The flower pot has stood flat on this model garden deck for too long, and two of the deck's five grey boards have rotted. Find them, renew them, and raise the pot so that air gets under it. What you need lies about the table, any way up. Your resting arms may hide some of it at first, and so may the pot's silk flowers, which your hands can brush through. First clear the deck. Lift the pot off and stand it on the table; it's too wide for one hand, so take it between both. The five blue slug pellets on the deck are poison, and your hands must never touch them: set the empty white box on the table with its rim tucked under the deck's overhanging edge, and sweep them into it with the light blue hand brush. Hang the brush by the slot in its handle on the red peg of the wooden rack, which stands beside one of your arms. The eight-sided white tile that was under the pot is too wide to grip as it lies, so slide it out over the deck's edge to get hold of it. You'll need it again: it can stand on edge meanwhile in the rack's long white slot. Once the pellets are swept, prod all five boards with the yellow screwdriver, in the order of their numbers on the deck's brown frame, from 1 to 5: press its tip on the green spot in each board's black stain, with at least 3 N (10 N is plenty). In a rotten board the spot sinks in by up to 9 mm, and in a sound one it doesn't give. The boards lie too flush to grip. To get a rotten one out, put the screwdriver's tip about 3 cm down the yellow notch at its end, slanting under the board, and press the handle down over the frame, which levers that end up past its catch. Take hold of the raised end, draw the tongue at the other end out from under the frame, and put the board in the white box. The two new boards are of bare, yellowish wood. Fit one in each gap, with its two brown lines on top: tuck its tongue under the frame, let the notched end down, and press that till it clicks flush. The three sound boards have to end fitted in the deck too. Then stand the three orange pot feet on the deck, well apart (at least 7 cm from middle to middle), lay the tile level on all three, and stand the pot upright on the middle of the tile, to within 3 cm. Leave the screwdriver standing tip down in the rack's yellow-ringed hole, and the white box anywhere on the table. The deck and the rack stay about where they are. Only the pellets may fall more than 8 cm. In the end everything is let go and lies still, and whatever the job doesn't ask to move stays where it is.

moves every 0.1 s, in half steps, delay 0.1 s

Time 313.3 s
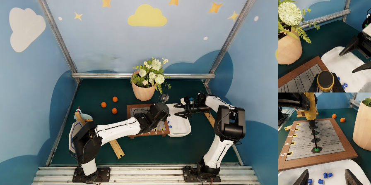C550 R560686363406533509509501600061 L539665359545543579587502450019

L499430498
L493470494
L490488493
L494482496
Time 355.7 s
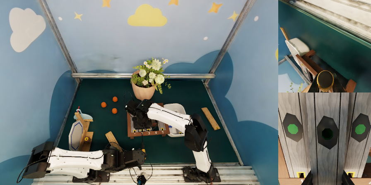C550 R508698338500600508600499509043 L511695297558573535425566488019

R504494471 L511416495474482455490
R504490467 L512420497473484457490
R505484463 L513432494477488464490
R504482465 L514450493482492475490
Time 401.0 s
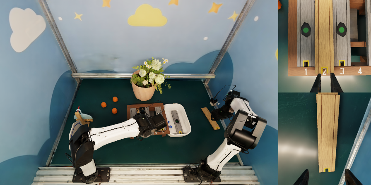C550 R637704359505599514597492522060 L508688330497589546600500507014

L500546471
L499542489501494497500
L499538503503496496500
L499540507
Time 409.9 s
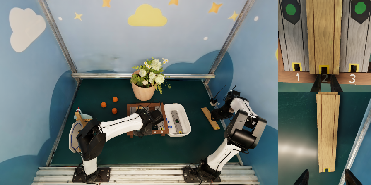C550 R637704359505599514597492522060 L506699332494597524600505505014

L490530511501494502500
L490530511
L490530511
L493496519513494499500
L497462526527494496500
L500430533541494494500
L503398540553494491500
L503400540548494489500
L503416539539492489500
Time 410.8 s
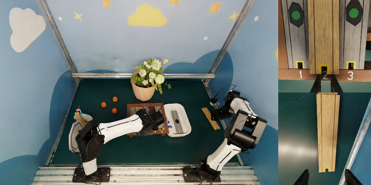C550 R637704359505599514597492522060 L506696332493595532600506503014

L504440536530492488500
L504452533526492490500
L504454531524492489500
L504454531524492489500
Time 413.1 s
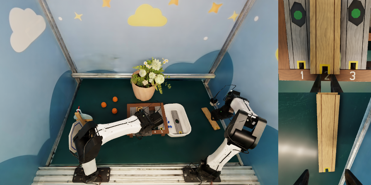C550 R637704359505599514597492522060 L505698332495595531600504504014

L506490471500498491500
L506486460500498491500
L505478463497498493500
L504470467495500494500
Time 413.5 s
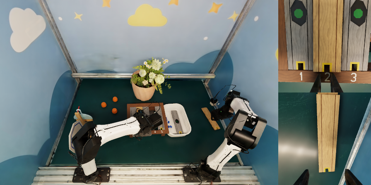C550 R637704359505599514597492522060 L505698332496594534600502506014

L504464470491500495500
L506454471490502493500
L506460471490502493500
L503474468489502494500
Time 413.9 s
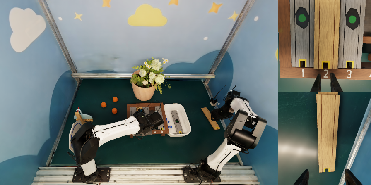C550 R637704359505599514597492522060 L506694332497593536600501507014

L499484465488504497500
L501488464488504497500
L504488465489504494500
L506486466489504494500
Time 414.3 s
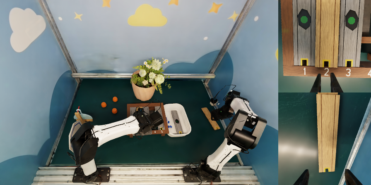C550 R637704359505599514597492522060 L505693332496593536600502507014

L508488470489502494500
L508492474490502493500
L505500482491502495500
L502504490
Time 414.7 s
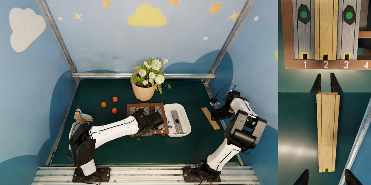C550 R637704359505599514597492522060 L506691330498594533600500507014

L500506496
L499506498
L498504501
L498504501
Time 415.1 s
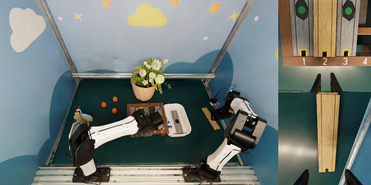C550 R637704359505599514597492522060 L506691328500595531600499506014

L499504503
L499504503
L498504501
L498504501
L498504501
L498504501
L496504502
L496510524
L493514547500500504500
L495520560
L499522564500502504500
L511518548
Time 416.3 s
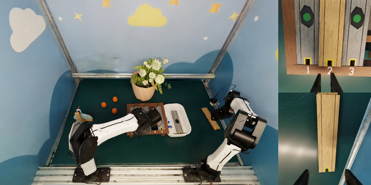C550 R637704359505599514597492522060 L503694333496596529600502508014

L520514533503506496500
L520516519503506496500
L516524515503506496500
L507530506498504501500
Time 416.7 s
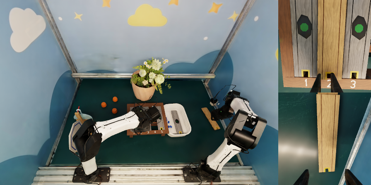C550 R637704359505599514597492522060 L504696337496595530600502507014

L498536496494504505500
L496538491490502507500
L491540486486502509500
L494534487487502506500
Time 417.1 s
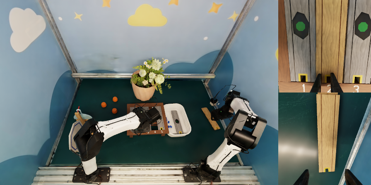C550 R637704359505599514597492522060 L504699337495595529600503506014

L495530489489502505500
L498496496499502503500
L504464503509502500500
L507432510519502498500
L507400521527502496500
L512408521526500494500
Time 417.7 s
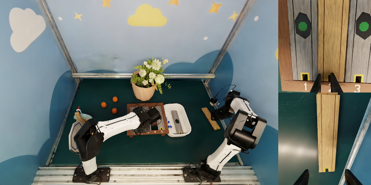C550 R637704359505599514597492522060 L504697337494595531600504506014

L506432517520500495500
L498466510511498499500
L496482506
L500484504
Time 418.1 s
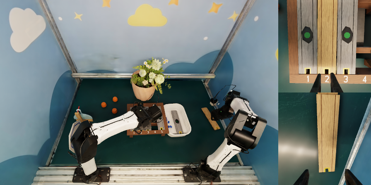C550 R637704359505599514597492522060 L504689339496592538600502506014

L503484505
L505484506
L504484505
L504490503
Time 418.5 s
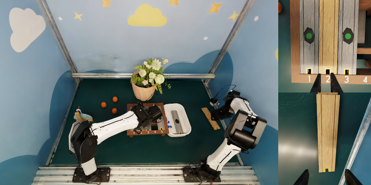C550 R637704359505599514597492522060 L504688339495592539600503506014

L503494501
L502496499
hold
hold
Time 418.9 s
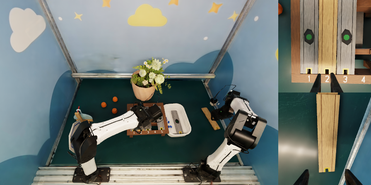C550 R637704359505599514597492522060 L504687339496592540600502506014

hold
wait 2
R504522500 L493500514503514496507
R510546502 L489500527508530494507
R510562502 L484500536512542492512
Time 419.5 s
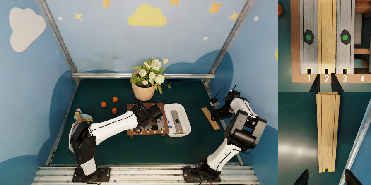C550 R637705359505599514597492522060 L504686340498591541600501504018

R511570504 L483506543512548492508
R510556507 L493510545511554490511
R509544509 L501514546511558490508
R509538509 L505512544511560490512
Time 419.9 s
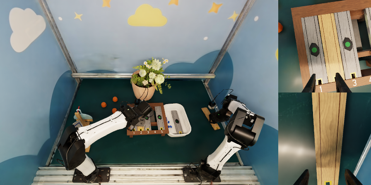C550 R638715359505599512597493521060 L498685346509588547599498486033

R506538508 L510508544513562490508
R503528505 L509506542514562487511
R501518502 L509504542516564486508
R501510502 L509502542516564486512
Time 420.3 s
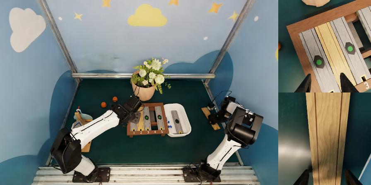C550 R639719359505599513597492521060 L495686353522585547593496463047

R500508500 L511500541517564485508
R499508498500498500460 L511500539517566485508
R498508496500498500460 L511502537517566485500
R490478498500498500460 L510502535519566484500
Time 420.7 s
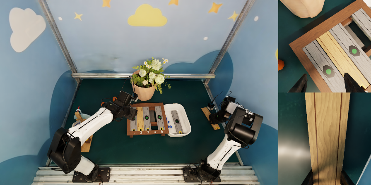C550 R639719360506599514597491522043 L492685360537581546582495442059

R485454496498498501460 L511508533517564485500
R486450498500498500460 L517512523512552488500
R486434498 L520512519510548489500
R487424506 L523502520511544486500
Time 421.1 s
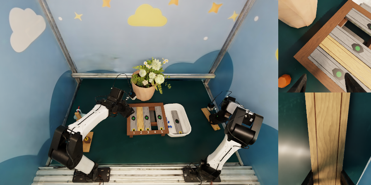C550 R638718358504599512597493522043 L489685365549578540567496426060

R488418512505500497490 L518494525513540485500
R489424514507500497490 L515494524511534486500
R491434509505502497490 L516496519509530487500
R491448504 L515498517507530488500
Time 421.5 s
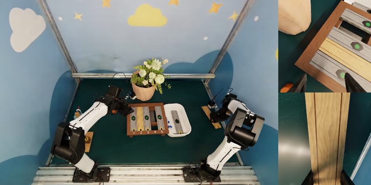C550 R637712359504599512597493523043 L489685368556575536556498417060

R494456505 L512502516507530488500
R495460509505502496490 L508504518506530489500
R499462512506502495490 L508506516506530489500
R500460513508502494490 L509504514505530487500
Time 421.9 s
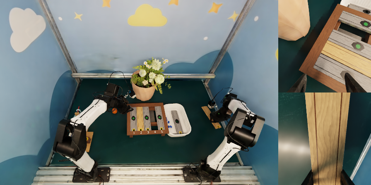C550 R635710358503599510597494523043 L489684371560573533548500412060

R503466512508502494490 L510504507503526488500
R503478505505502496490 L512504501501520488500
R501494502 L514506498500516491500
R499504498 L513506500500512491500
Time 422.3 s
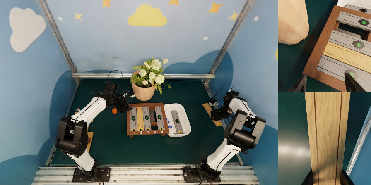C550 R636705360506599515597491522043 L488684372563571530542501409060

R499506498 L513506500498512490500
R502504499 L513506500498510490500
R500504500 L510506502498508492500
R500504500 L507502501499506494500
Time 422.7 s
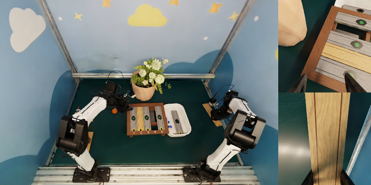C550 R636705359506599514597491521043 L489685372566570528539500408060

R500504500 L505498502502504495500
R500504500 L504498503
R500504500 L502498504
R500504500
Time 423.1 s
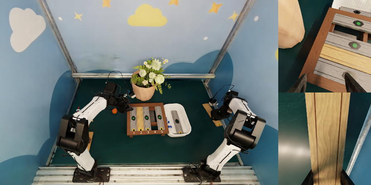C550 R636705359506599514597491521043 L490685372568569526537499407060

R500504500
hold
hold
L497504499
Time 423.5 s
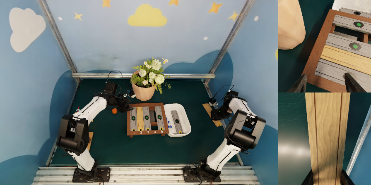C550 R636705359506599514597491521043 L490684372568568527537499407060

L497504499
L499504498
R475494514500500504490 L499504498
R450482525501502506490 L499504498
R429472537500502509490 L499504498
R418468538500504509490 L499504498
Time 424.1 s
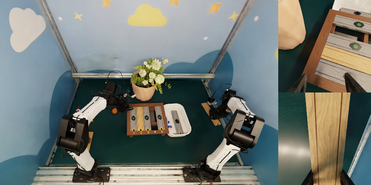C550 R632704362506599514597491522043 L490684373568568527537500407060

R418470532499508512490 L499504498
R418474523495512513490 L499504498
R416476519495512513490 L499504498
R415478517495512513490 L499504498
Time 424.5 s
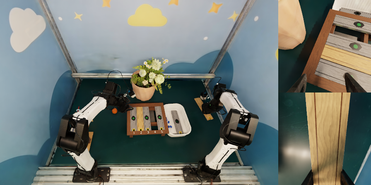C550 R620699368503599516597493523043 L490684373568568527537500407060

R412480515495512513490 L499504498
R412480510493512512490 L499504498
R411480508493512512490
R412480506493512512490
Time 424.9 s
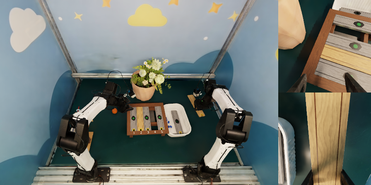C550 R605695373499599514598498520043 L490685372568568527537499407060

R412480501493512512490
R411482498492512511490
R412482495492512511490
R410482491492512511490
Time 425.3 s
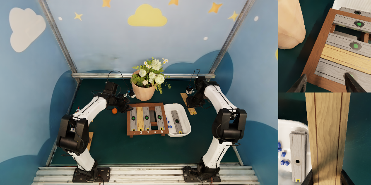C550 R590692374496599513598502518043 L490685372568568527537499407060

R413482488491512509490
R414482485491512509490
R414484481491512509490
R415486478491512509490
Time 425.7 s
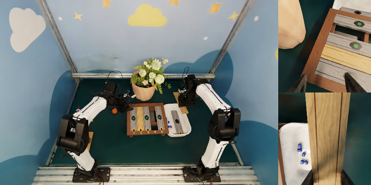C550 R575689374493599511599506516043 L490685372568568527537499407060

R416486475490512507490
R417486473490512507490
R417486468489512505490
R418486466489512505490
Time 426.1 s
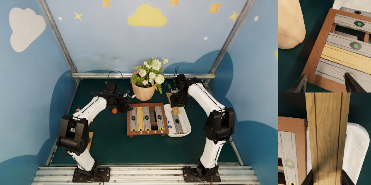C550 R561687370490599508599509514043 L490685372568568527537499407060

R420486462489512505490
R421488459489512505490
R424488456486512504490
R427490452488512503490
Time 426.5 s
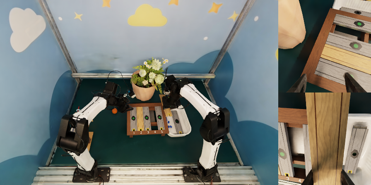C550 R549685366488599506599511512043 L490685372568568527537499407060

R428490450487512501490
R431492446487512501490
R433494445487512501490
R440498446489512501490
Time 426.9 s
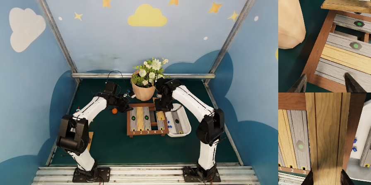C550 R534683357487599501599513509043 L490685372568568527537499407060

R450500450489512501490
R463500462491512500490
R478508471491510500490
R486516475493508499490
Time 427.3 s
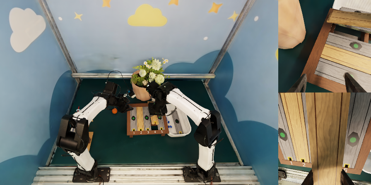C550 R525683350486599498599514506043 L490685372568568527537499407060

R493520481493506499490
R500524487495506498490
R506520493
R508518498
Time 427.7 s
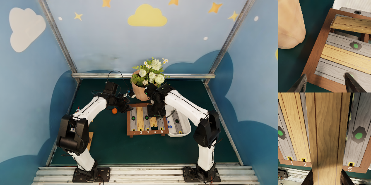C550 R524686347487599496599513503043 L490685372568568527537499407060

R511516499
R512512501
R512508503
R510500502
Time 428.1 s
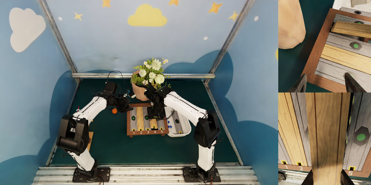C550 R525690347488599494599512502043 L490685372568568527537499407060

R508492503
R508488503
R507486501
R507486501
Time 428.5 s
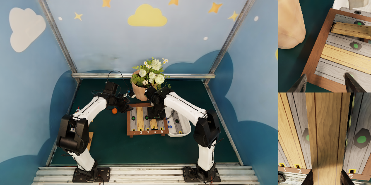C550 R525691347488599494599512502043 L490685372568568527537499407060

R506486499
R506486499
R504490498
R502496499
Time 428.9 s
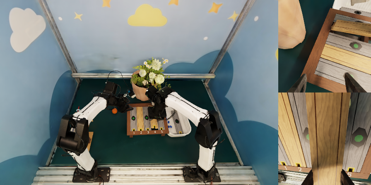C550 R526690347487599495599513501043 L490685372568568527537499407060

hold
hold
hold
R502514499498498501490
R503526496
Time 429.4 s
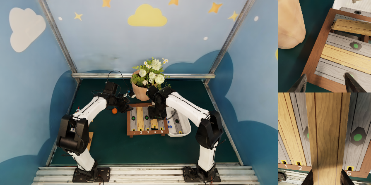C550 R526689347487599496599514502043 L490685372568568527537499407060

R505528497
R501520502
R499510507
R497508508
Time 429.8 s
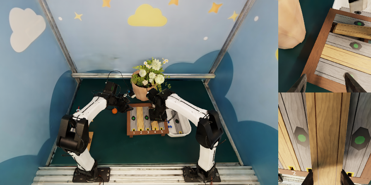C550 R528694346488599493599512502043 L490685372568568527537499407060

R502506504
R504504505
R508504503
R511504504
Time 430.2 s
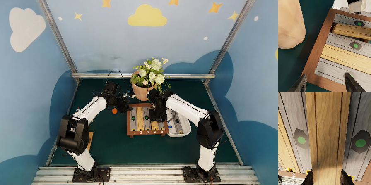C550 R528695346486599495599514503043 L490685372568568527537499407060

R507506501
R504508500498500496490
R504510498498500492490
R504512498499500489490
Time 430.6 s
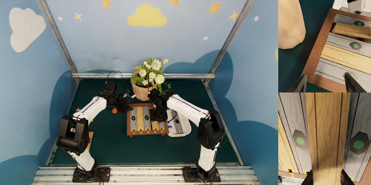C550 R528695347486599495599515503043 L490685372568568527537499407060

R504514498499498487490
R504516500498500486490
R502518499500500482490
R502518499502500481490
R499520498502500481490
R497520499503500483490
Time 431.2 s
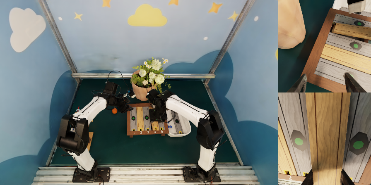C550 R528696347490599497599510505043 L490685372568568527537499407060

R500518500502502486490
R498514501501502488490
R498514501499502489490
R501514502498502490490
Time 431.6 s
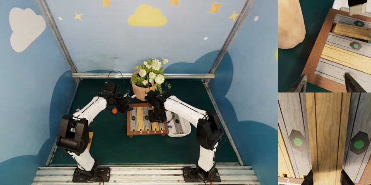C550 R528696346493600499600507506043 L490685372568568527537499407060

R498514501498502492490
R500512500497502495490
R502510499
R502508499
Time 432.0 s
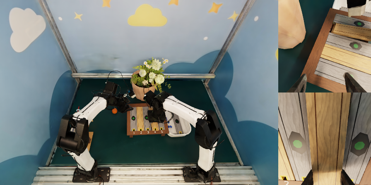C550 R528697347496600500600504505043 L490685372568568527537499407060

R504508498
R503508496
R503508496
R503508496
R503508496
